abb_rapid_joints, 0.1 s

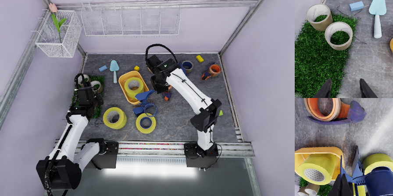R joints 38 119 122 -84 -2 106, 330 -32 177, 9 13 -99, -92 -37 -13, 3. L joints 3 62 39 -27 -10 -11, 297 348 123, 61 21 -76, 31 -95 -1, 46. Camera 0 0 851, 38 3 -93, 2 -100 -3
T_ROB_R: MoveAbsJ [38.3,119.2,121.5,-83.7,-2.4,105.7], vmax, fine, tool0;
T_ROB_R: g_MoveTo 2.7;
T_ROB_L: MoveAbsJ [3.1,62.4,38.8,-26.9,-10.3,-11.0], vmax, fine, tool0;
T_ROB_L: g_MoveTo 46.4;

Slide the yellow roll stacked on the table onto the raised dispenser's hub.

T_ROB_R: g_MoveTo 0.0;
T_ROB_L: MoveAbsJ [0.0,57.1,40.8,-41.8,-9.1,-12.4], vmax, fine, tool0;
T_ROB_L: g_MoveTo 45.8;
